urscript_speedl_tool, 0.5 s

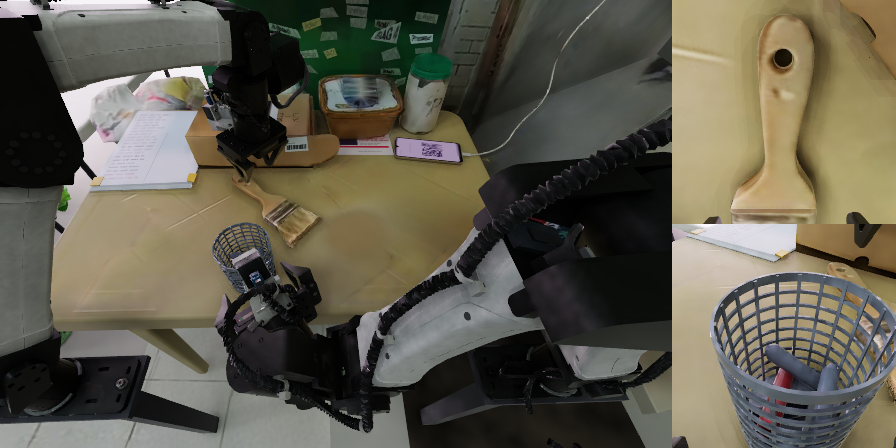R -112 431 208, -53 29 80, 83 -4 56, 94. L -143 401 434, -12 99 7, 62 2 79, 56. Camera 492, 2 80 60, 100 -2 0

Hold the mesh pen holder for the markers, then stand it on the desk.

speedl(in_tool([0.003, -0.001, -0.026, 0.00, 0.00, 0.00]), a=5) # right
rq_move(0) # right
speedl(in_tool([0.000, 0.001, 0.002, 0.00, 0.00, 0.00]), a=5) # left
rq_move(102) # left
